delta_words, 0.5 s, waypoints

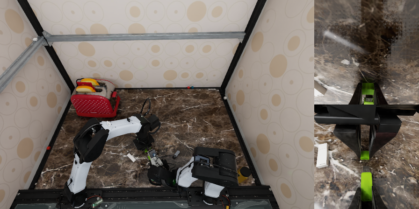R -26 853 320, -42 55 72, 86 -1 51, 17. L -68 852 388, 4 99 -11, 86 2 51, 17. Camera 867, 0 76 65, 100 0 0

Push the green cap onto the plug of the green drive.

R right 1 down 2 near 2 tipnear 1 ccw 1 close 6 L right 3 up 4 near 5 ccw 1 tipright 1 close 8
